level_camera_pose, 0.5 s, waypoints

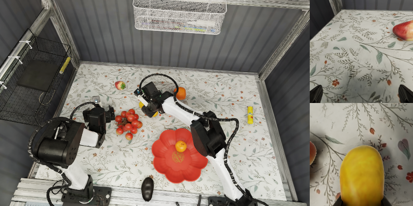R -27 880 522, -28 89 37, 64 -12 76, 36. L -277 847 500, -24 42 87, 97 10 21, 96. Camera 905, 1 84 54, 100 -1 0
R493720380472589537564488576036 L431712375476542587597510521096

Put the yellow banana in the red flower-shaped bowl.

R498706371478590538574490566030
